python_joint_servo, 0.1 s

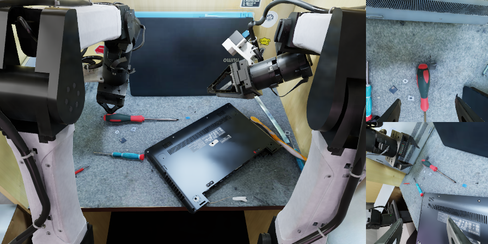R joints -10 106 80 -67 -58 -39, 352 -98 166, 13 84 -53, 52 -51 -69, 55. L joints -9 115 92 -62 -17 -98, 402 168 92, 13 28 -95, 99 -1 13, 69. Camera -91 -4 574, 65 -2 -76, -2 -100 1
right.servo_j([-0.177, 1.858, 1.399, -1.165, -1.006, -0.676])
right.gripper.move(0.055)
left.servo_j([-0.155, 2.008, 1.598, -1.083, -0.297, -1.715])
left.gripper.move(0.069)

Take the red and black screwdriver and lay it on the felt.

right.servo_j([-0.177, 1.858, 1.400, -1.165, -1.006, -0.676])
left.servo_j([-0.155, 1.970, 1.600, -1.095, -0.292, -1.717])
left.gripper.move(0.070)
